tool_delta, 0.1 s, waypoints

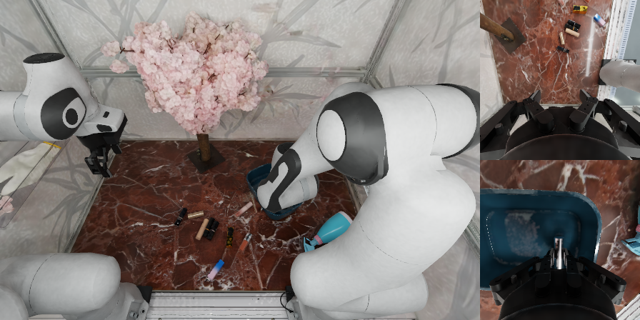R 141 834 470, 0 100 -1, 50 0 -87, 20. L -389 544 449, -2 100 1, 2 1 -100, 85. Camera 872, -1 76 65, 100 1 0

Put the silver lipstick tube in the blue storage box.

R501499505500500500513
